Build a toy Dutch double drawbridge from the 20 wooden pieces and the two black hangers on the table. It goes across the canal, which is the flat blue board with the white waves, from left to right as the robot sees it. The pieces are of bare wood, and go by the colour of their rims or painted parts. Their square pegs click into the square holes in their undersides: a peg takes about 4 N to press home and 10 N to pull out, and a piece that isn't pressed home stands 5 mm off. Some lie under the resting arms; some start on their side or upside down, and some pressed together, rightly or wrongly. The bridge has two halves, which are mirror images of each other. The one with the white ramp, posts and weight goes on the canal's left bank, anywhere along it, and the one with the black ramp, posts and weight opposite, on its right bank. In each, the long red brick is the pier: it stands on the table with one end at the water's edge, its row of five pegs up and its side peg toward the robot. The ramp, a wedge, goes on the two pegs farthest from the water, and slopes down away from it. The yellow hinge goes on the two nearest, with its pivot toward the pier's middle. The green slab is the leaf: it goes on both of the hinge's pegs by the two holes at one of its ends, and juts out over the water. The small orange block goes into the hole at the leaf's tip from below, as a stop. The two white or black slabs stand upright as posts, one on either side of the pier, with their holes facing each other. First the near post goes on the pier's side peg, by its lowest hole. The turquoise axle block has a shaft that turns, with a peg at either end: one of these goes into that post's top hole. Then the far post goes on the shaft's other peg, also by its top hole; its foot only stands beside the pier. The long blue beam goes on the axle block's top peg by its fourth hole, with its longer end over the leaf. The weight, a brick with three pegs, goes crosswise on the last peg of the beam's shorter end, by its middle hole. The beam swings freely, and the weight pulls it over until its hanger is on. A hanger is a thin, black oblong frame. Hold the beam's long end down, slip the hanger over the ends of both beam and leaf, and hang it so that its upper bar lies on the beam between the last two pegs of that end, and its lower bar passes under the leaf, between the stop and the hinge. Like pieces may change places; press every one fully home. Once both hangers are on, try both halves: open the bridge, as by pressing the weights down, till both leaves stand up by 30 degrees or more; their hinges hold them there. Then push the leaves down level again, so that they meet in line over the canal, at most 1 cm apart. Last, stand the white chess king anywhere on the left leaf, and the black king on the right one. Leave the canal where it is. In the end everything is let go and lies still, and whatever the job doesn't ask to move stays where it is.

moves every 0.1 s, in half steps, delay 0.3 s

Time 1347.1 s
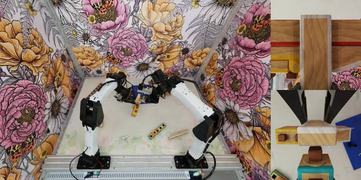C550 R521662361453587514526499597031 L504675366569569480527501596031

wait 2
L504498499
L507496496500502497490
L507494496
L506496497
L504496499
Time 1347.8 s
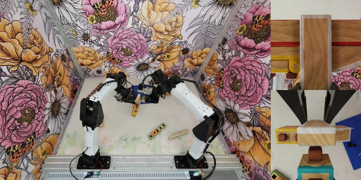C550 R521662361453587514526499597031 L505675366569570480527501596031

L503496500
L503496500
L501496499
L501496499
L503496500
L503496500
L503494500
L503494500
L503494500
L503496500
L503494500
L503494500
L503494500
L503494500
L503496500
L503496500
L503496500
L503496500
L503496500
L503496500
L503496500
L503496500
L503498500
L504502499500500500490
L506502497
L507502499
L506504497
L504504499
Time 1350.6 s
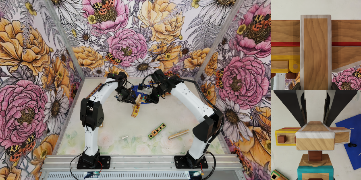C550 R521662361453587514526499597031 L506675366569569480528500596031

L504504499
L503504497
L503504497
L501504499
